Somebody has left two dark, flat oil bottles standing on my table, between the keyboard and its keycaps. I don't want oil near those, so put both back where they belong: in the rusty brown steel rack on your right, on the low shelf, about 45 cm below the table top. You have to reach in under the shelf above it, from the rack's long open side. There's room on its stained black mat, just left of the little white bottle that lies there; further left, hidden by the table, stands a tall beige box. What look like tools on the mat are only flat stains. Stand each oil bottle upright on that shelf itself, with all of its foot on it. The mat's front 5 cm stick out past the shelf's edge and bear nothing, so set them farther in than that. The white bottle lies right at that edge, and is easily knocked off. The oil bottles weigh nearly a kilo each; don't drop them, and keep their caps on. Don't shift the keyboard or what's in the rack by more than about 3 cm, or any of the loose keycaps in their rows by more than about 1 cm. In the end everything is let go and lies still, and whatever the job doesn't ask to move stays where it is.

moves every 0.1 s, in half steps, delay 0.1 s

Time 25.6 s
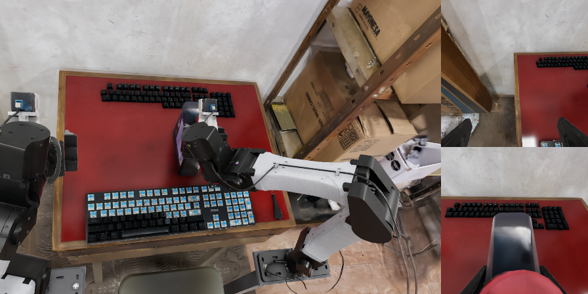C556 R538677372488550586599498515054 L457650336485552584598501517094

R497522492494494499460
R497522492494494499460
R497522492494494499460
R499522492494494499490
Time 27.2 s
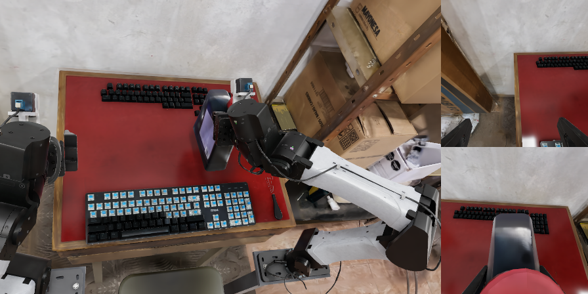C556 R553655369481555581597499523052 L457650336485552584598501517094

R622368458522482514490
R619392450521482510490
R614404445521482508490
R598412444523484509490
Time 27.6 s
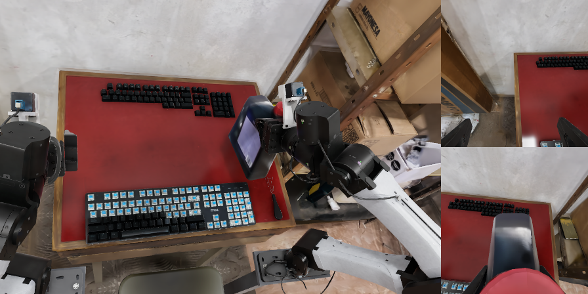C556 R576647362478559577596499529052 L457650336485552584598501517094

R582414446525486511490
R553422456525488511490
R534430464525488511490
R508426485530488513490
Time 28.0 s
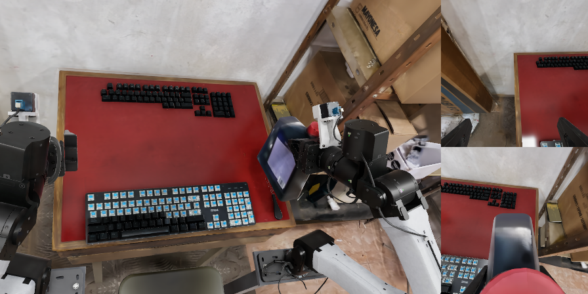C556 R594648351479565573596498529052 L457650336485552584598501517094

R490420501534488514490
R481410514538492516490
R483402524542494515490
R485400526544496517490
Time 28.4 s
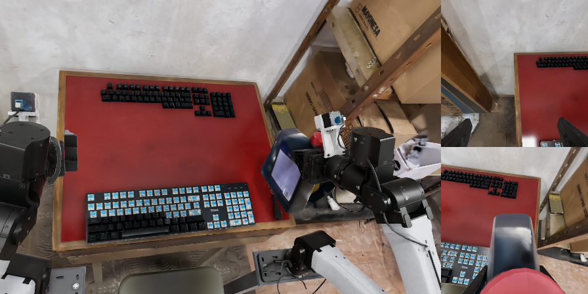C556 R595651347478569569595499532052 L457650336485552584598501517094

R485400526544498517490
R487402528542500515490
R488408532540500516490
R488416534536500514490
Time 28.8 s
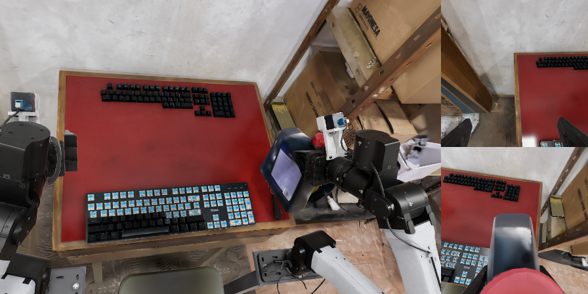C556 R595648346475566571594499534052 L457650336485552584598501517094

R490430533532502512490
R491444527525502509490
R493458523519502508490
R496470519515502506490
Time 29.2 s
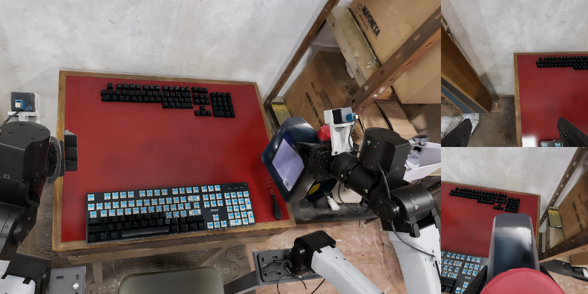C556 R594642348473558577594499534052 L457650336485552584598501517094

R496478515511502505490
R497484510508502503490
R499490508
R501492506
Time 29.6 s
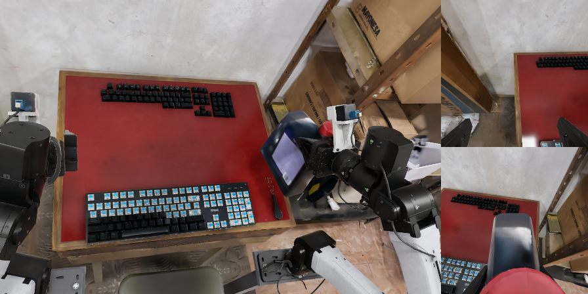C556 R593640350472555579594499534052 L457650336485552584598501517094

R501494506
R499494506
R508484485
R518474464
R545460434502510502490
R568454410500518500490
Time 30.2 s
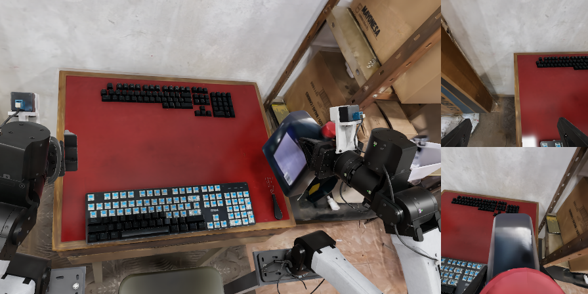C556 R595637348473553580595499533052 L457650336485552584598501517094

R595462397496540498490
R602478392490554497490
R590504403484562498490
R582524424478570501490
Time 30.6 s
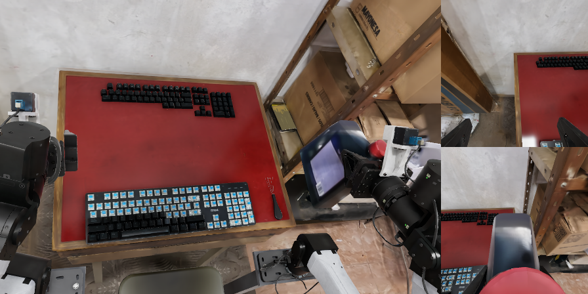C556 R610624333493544590600499508052 L457650336485552584598501517094

R586536444478584503490
R573534453480576502490
R562530463487566506490
R563524469491566505490
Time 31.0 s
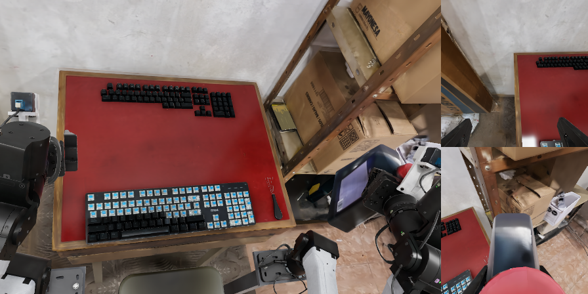C556 R626625322537549579591499458052 L457650336485552584598501517094

R578526475494570505490
R592532477494576505490
R617552489494570505490
R640568496496564504490
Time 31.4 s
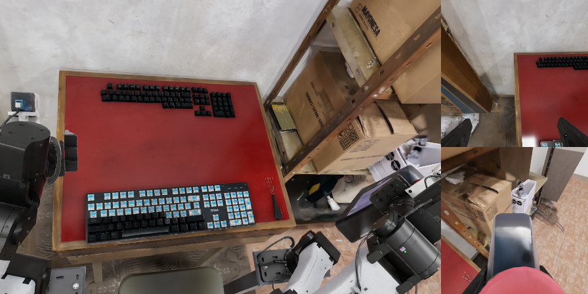C556 R638627315567550554563500422052 L457650336485552584598501517094

R647588519496538502490
R650598529500528500490
R640608540504514498490
R624610548503502494490
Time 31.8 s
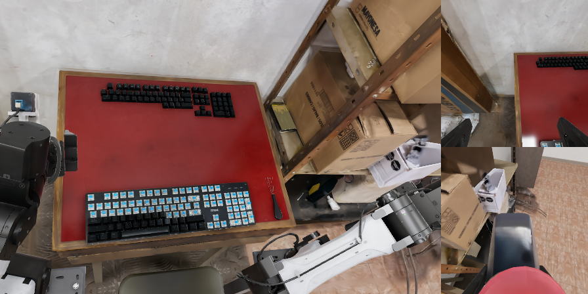C556 R658644316575557534542499409052 L457650336485552584598501517094

R606614560503488494490
R594616566504480496490
R581620571502470498490
R569626573500466500490
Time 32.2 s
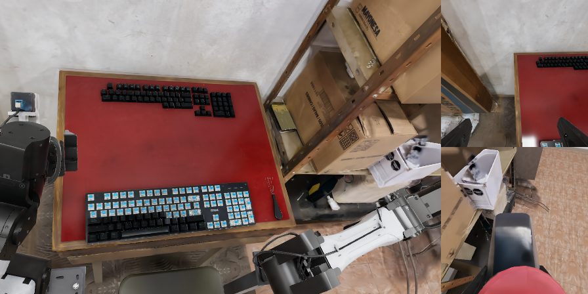C556 R674667323570563533543499410052 L457650336485552584598501517094

R557628574500460498490
R547630575500454498490
R537634574502450498490
R527636573502448498490
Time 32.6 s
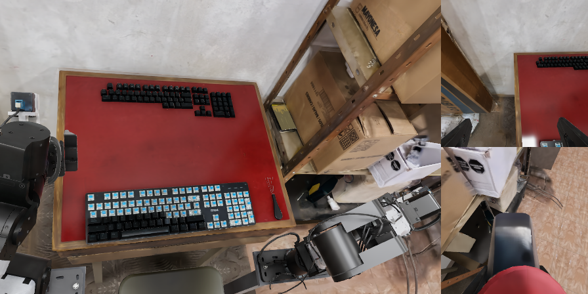C556 R683692332559569541557500418052 L457650336485552584598501517094

R516638571503448494490
R508640570505446493490
R496640571509446491490
R490638572511444493490
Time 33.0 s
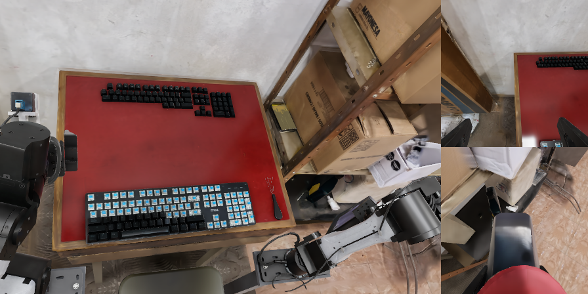C556 R689719341548573549572500430052 L457650336485552584598501517094

R487632578517444488490
R484624586522444485490
R472622590528446485490
R456624588531446488490
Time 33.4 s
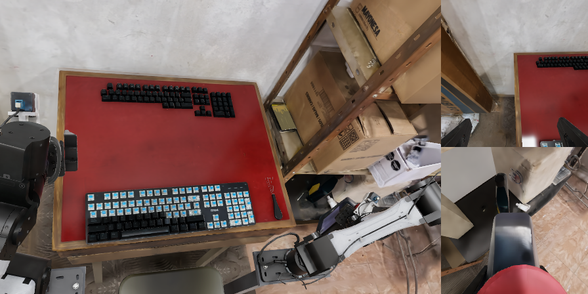C556 R692746350540570559584498445052 L457650336485552584598501517094

R439618582532448494490
R428614573530452499490
R422594561529456503490
R422580553527460505490
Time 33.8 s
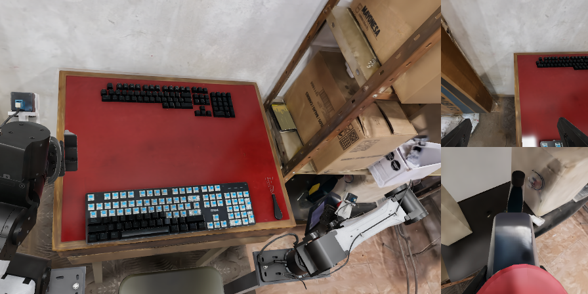C556 R692768362535559573592495460052 L457650336485552584598501517094

R422558541523464507490
R425544533519468510490
R430522518514474513490
R434508508510478515490
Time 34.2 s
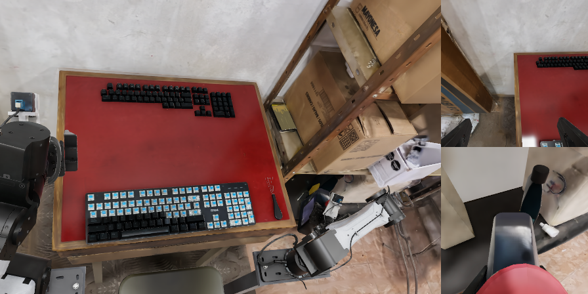C556 R690779369530551581595493469052 L457650336485552584598501517094

R436500499508480515490
R439500497506482515490
R439502497504482518490
R437504495504482518490
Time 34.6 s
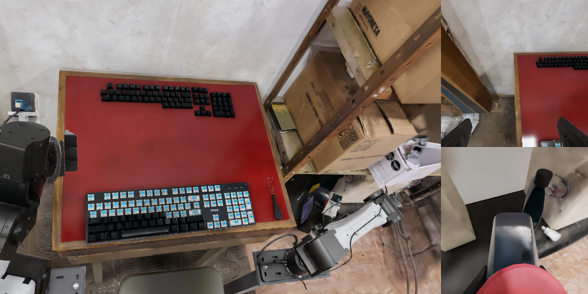C556 R690779370529549582595493470052 L457650336485552584598501517094

R439506495504484518490
R449504498504486516490
R466502502503488510490
R480502502503492506490
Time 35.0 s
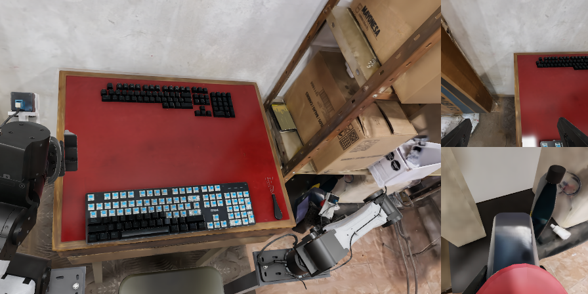C556 R684779369523549584597498474052 L457650336485552584598501517094

R486502502500496504490
R492504499
R494506499
R496504498
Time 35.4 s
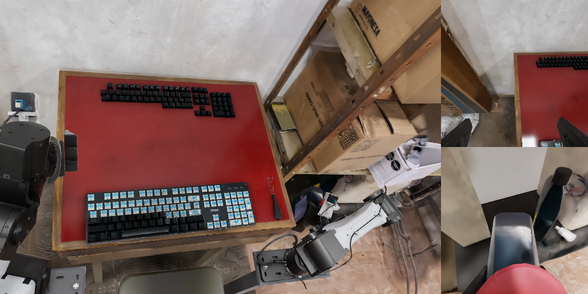C556 R683779370520549585597500477052 L457650336485552584598501517094

R498504498
R498504498
R498504498
R498504498
R504506516498498500490
R508506531498494498490
R517508560500490496490
R527506581499488494490
